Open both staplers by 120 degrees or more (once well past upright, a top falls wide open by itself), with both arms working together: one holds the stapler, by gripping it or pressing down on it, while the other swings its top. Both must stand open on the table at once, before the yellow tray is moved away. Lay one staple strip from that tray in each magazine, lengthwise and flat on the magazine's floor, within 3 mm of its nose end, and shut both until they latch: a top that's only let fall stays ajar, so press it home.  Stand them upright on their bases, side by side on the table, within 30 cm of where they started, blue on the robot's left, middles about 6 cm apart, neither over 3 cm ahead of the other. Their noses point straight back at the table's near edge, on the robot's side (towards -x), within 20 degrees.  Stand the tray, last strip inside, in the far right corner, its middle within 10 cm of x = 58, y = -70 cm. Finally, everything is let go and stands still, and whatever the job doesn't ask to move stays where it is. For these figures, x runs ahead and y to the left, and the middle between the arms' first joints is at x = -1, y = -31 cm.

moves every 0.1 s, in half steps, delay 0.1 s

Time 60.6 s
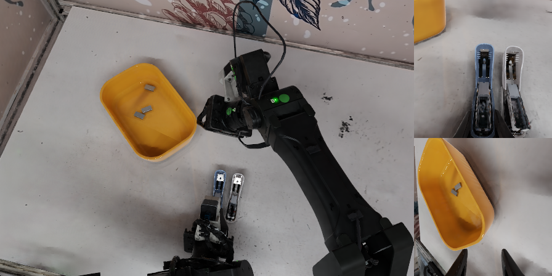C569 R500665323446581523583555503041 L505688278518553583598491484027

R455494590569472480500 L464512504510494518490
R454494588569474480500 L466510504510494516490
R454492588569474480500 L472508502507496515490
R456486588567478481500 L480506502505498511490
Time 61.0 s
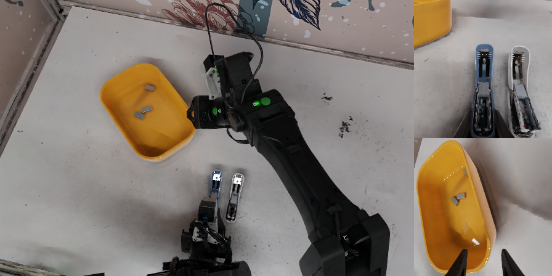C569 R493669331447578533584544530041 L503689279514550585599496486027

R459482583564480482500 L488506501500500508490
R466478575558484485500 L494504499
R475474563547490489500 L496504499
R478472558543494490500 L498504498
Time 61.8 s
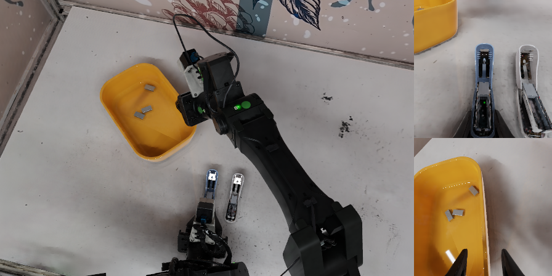C569 R487672340449573544582526552041 L501689279512549586599500486027

R476476550538496494500 L502504498
R480472548534498495500 L502504498
R483470545532500497500 L502504498
R486468540528502498500 L502504498
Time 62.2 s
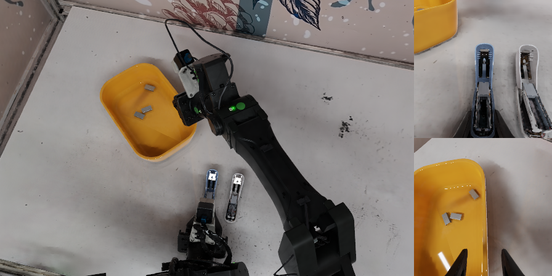C569 R485673341449572546580521555041 L501689279512549586599500486027

R488468538524502499500 L502504498
R489470533522502499500 L502504498
R489472533522504499500 L502502498
R491478525518504500500
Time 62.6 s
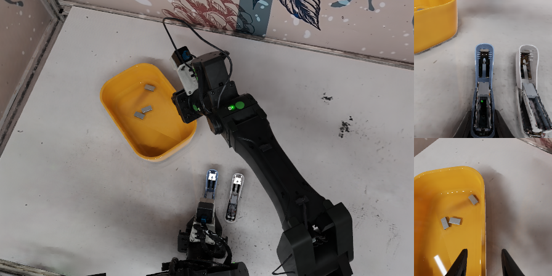C569 R485672343449570549580518557041 L501689279512549586599500486027

R492482520515502501500
R495488513508502500500 L502502498
R500494508
R501498504
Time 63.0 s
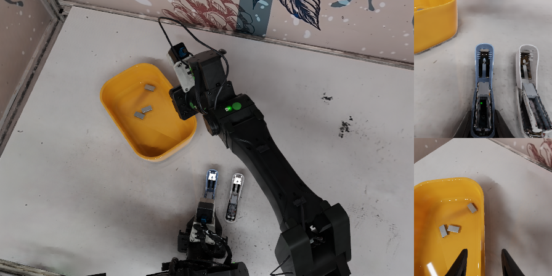C569 R483670346450567555581514557041 L501689279512549586599500486027

hold
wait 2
R497518497500500500495 L502502500500500498517
R492536494500500500495 L502502500500500498517
R488554492498500500495 L497480486500504498516
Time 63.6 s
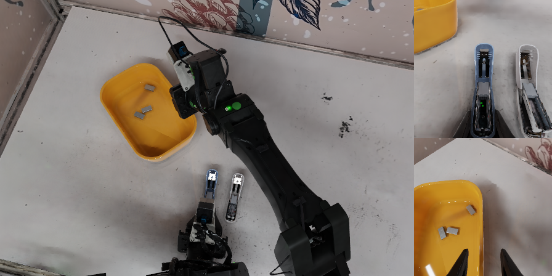C569 R483670347450566556581513557038 L501689279513549586599499486035

R487564487496500499495 L489466478500508502500
R490548490498500500495 L487462478500508502500
R494536491498500500495 L494450483506504499500
R501528494 L504438491511500493500
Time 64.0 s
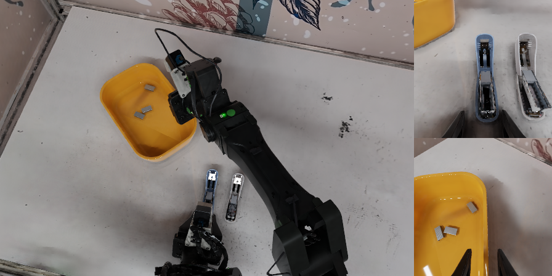C569 R481675346450566556581513558031 L499689275515555582598502481043

R503520495 L505434495512498491500
R505522493 L506434499514496489500
R504524491494502499500 L507438503514494489500
R505522493494502499500 L507442503515494486500
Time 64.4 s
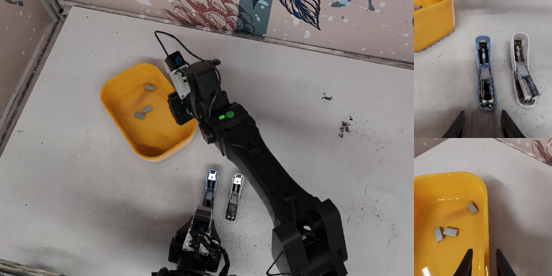C569 R481677346449565556581513558029 L498685272516557581597504478043

R503508495 L509440504515494486500
L513436503515494484500
L512436506515492484500
L514442507517492484500
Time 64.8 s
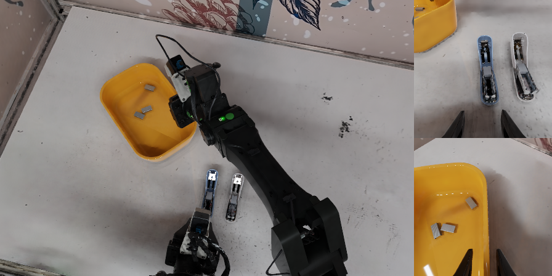C569 R481679345450567555581514557029 L496684270516558580597506477043

R500496500 L519444510516492482500
R500496500 L522446514516492482500
R500496500 L524446515516492480500
R500496500 L524444515518492480500
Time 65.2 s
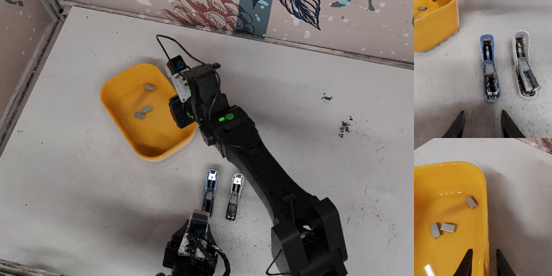C569 R481679345450567555581514557029 L496683270515558580597507477043

R500494502 L524444515518494480500
R500494502 L522448514516494482500
R500494502 L513460513515494486500
R500494502 L507474511513494493500
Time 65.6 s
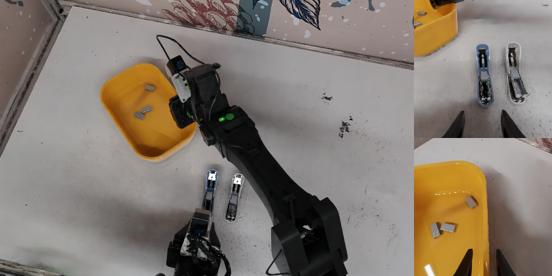C569 R481679345450567555581514557029 L499678271518554582598500478043

R500494502 L498488509510496498500
R500494500 L497494505506498501500
R500494500
R500494502 L498504500
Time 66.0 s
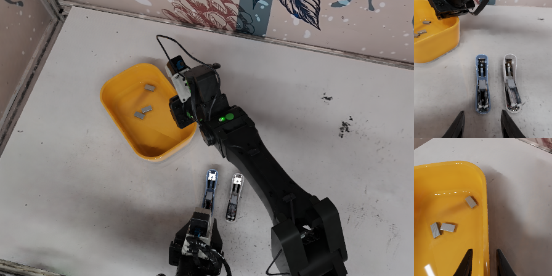C569 R481679345450567555581514557029 L499676272518550585598499480043

R500494500 L498506498
R500494502 L498506498
R500496500 L498506498
R500494500 L498506498
R500494500 L498506498
R500496500 L498506498
R500496500 L498506498
R500496500500500500491 L472492504493504504500
R500496500500500500491 L444478508485506505500
R500496500500500500484 L439472510482506504500
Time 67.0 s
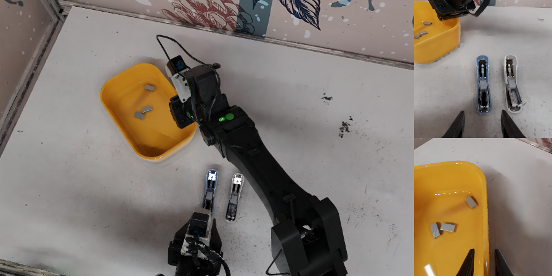C569 R481679345450567555581514557023 L497675272518551584598500479043

R502484498500500500486 L434470517479508505500
R505470493500500500489 L428486518476510510500
R506462488500500500493 L418498518474514514500
R509454486500498498495 L418496518472516514500
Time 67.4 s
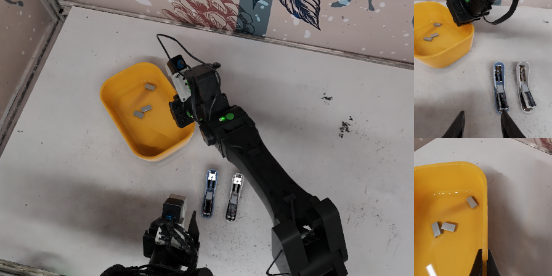C569 R482678345450567555581515556005 L487668275519556580598497479043

R511444483 L422494516472518512500
R511434483 L427496512471520515500
R515430484504502501496 L426498508471522515500
R521428485507506503496 L426500506469522517500
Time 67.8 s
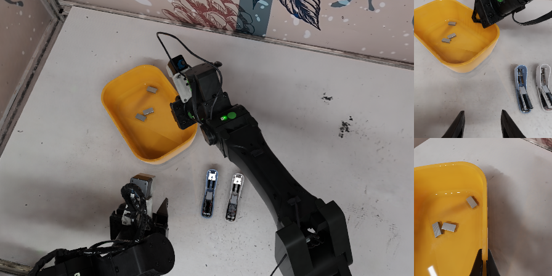C569 R483676342451569553582515556005 L473663281520565574597497476043

R524432487507510505496 L427502504469524515500
R532440489507514505496 L429498504469524515500
R537442492510520506496 L433490505470526511500
R542442495510524508496 L442480507473528506500
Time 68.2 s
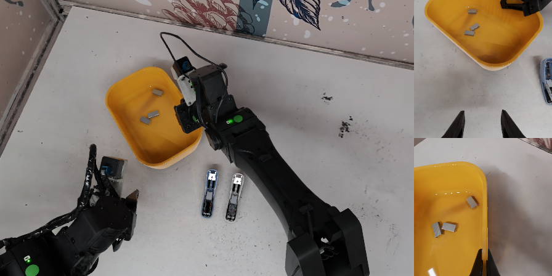C569 R487673338455572554584513553005 L458663284516575564597502474043

R559442497512532510496 L473480500482526500500
R576442499515540511496 L502486491487524499500
R567444506515536511496 L520490487493520495500
R574444510517540511496 L519488494496514493500
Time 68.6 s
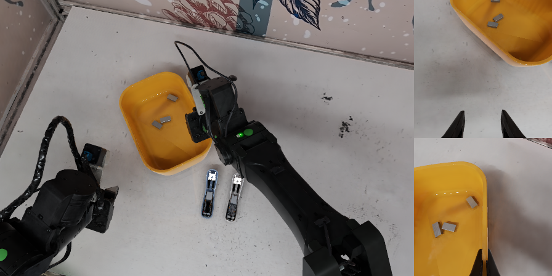C569 R497672332465573558591512539005 L450662285516582555594503467043

R576448510517542511496 L518484500500508492500
R568454503515538511496 L517482502502506491500
R575456504514540509496 L515484505502504491500
R580454502517544511496 L509488504501502494500
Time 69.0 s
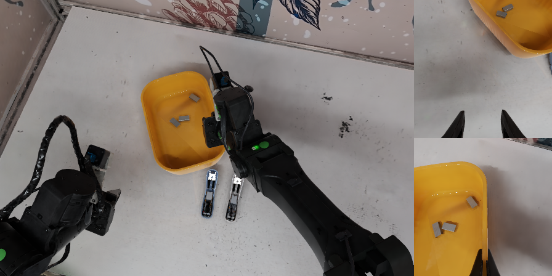C569 R508672330476572564596512524005 L452661285520582553593501464043

R573456504514540509496 L505492503
R578456501514542509496 L503496503
R582456502516544509496
R576462499514540507496
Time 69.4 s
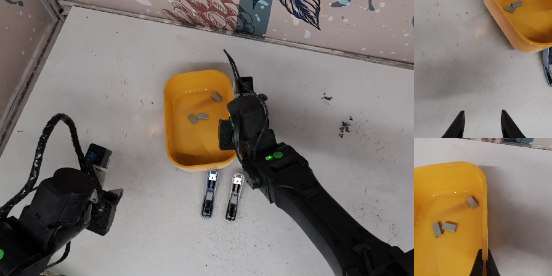C569 R519671327488572569599511506005 L453660284522582553593499463043

R582464498514542507496
R585466497514546507496
R577468495513540505496
R583468494513544505496
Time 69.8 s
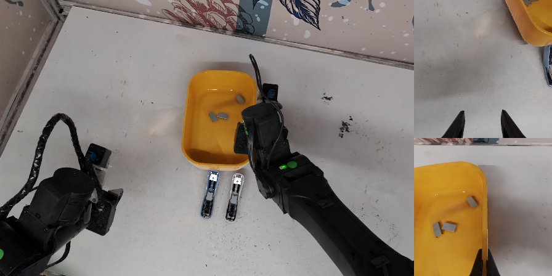C569 R529671324499571570599511491005 L453660285522582553593499463043

R588470490513546505496
R580472492513542505496
R586472491513544503496
R592474488513546503496
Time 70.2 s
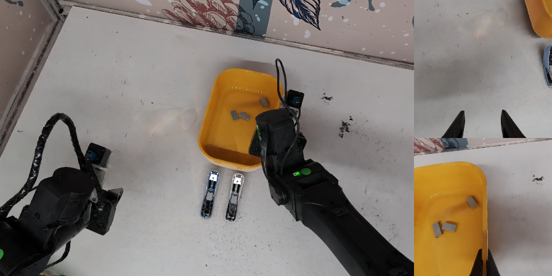C569 R540670321511571570596511473005 L453660285522582553593499463043

R581476486511540502496
R588478482511544502496
R594480479508546500496
R583484477506542501496
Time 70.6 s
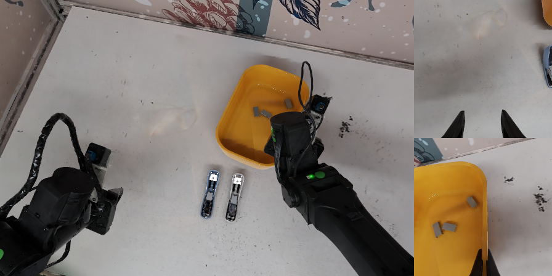C569 R550669319523569569589513457005 L453660285522582553593499463043

R590486474506544499496
R596488470506546499496
R584490473506542499496
R591488469506544499496
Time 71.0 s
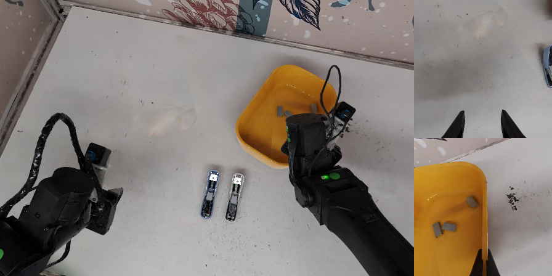C569 R562669316535569564580513441005 L453660285522582553593499463043

R595488466505546497496
R585490469503542497496
R591488465503544495496
R594490462503546495496
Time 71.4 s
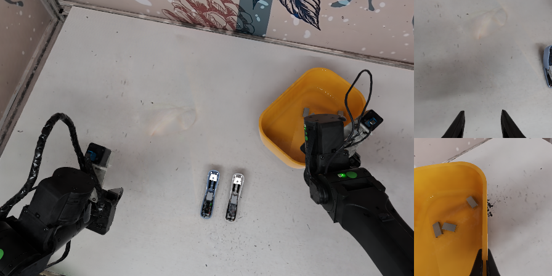C569 R573669313546569556568514428005 L453660285522582553593499463043

R583488467503542495496
R589486466503544495496
R593484467505546495496
R582482473505542495496
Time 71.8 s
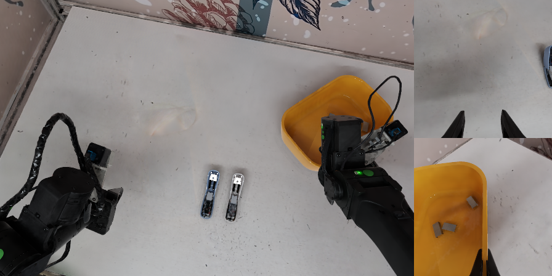C569 R585670308555569547554513417005 L453660285522582553593499463043

R588480474505544493496
R591480476505546493496
R579484478505540493496
R584498473500542492496
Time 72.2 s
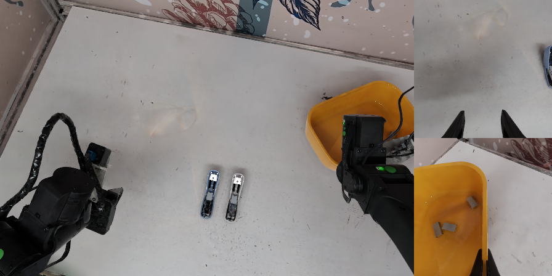C569 R596668304562569537538515409005 L453660285522582553593499463043

R580512472496540493496
R565514477496534493496
R553520480496528493496
R540524485496522491496
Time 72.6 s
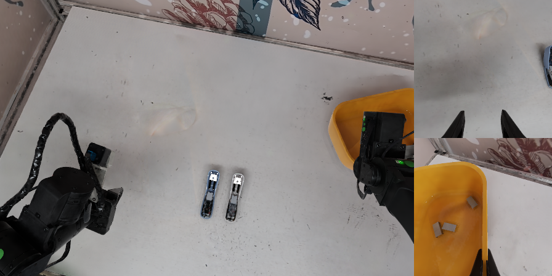C569 R606670301567569526522515404005 L453660285522582553593499463043

R531522491498518490496
R527524494498514490496
R524522497498512490496
R522524497500510490496
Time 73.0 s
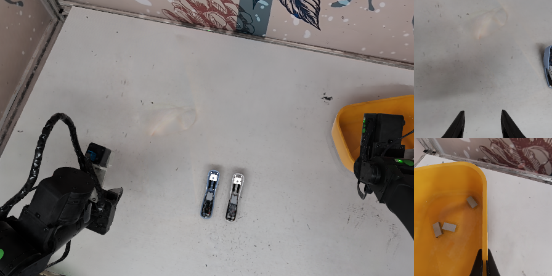C569 R607673300568569524519515403005 L453660285522582553593499463043

R521526495498510490496
R521524491498510490496
R522526487496510491496
R521530485494510491496
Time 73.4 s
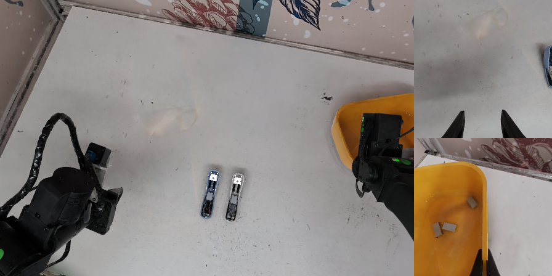C569 R608674302568569525518517403005 L453660285522582553593499463043

R521536483494510491496
R521534483494510491496
R519528483494510491496
R519520485494510491496
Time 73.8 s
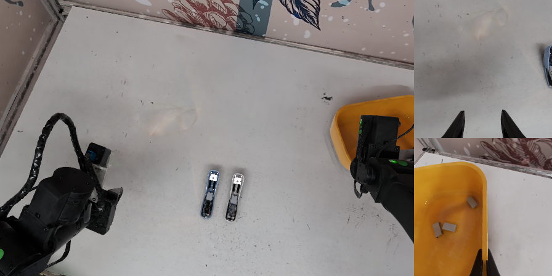C569 R608677301568569524518516403005 L453660285522582553593499463043

R519516485496510491496
R519514485494508491496
R519514485494508491496
R517514484494508493496
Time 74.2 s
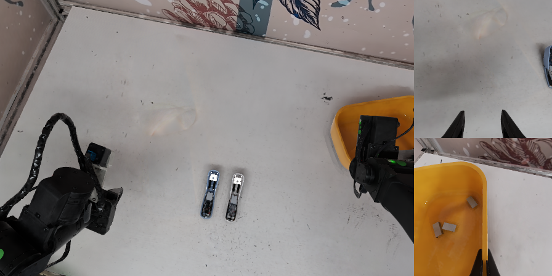C569 R609678301570568523517516403005 L453660285522582553593499463043

R511510487497506495496
R506506490
R503506493
R501504494
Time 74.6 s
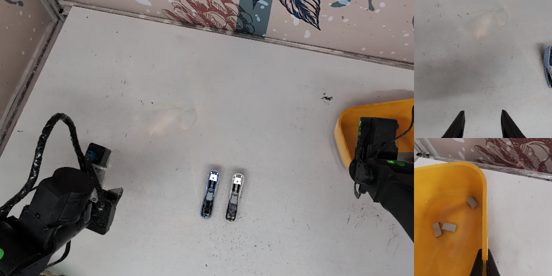C569 R610678300572566521515516402005 L453660285522582553593499463043

R501506494
R501506494
R499506494
R499504494
R499504496
R499504496
R499504496
R499504496
R499504496
R499504496496498499527
R499504496496498499527
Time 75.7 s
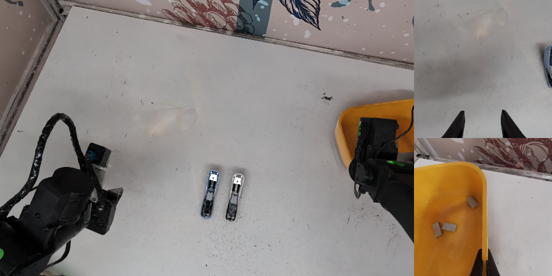C569 R610678300572566521514515402012 L453660285522582553593499463043

R500504498496498501519
R497498505
R497494507
R498494509
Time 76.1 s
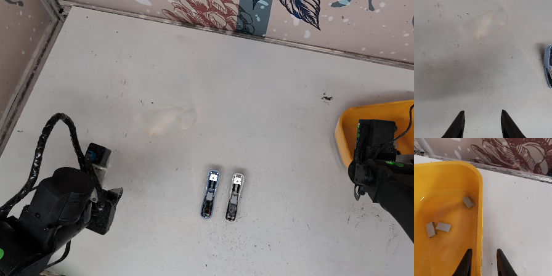C569 R611680299573566519515512402030 L453660285522582553593499463043

R498464502
R499432496
R501400494505496503500
R502368498511492504500
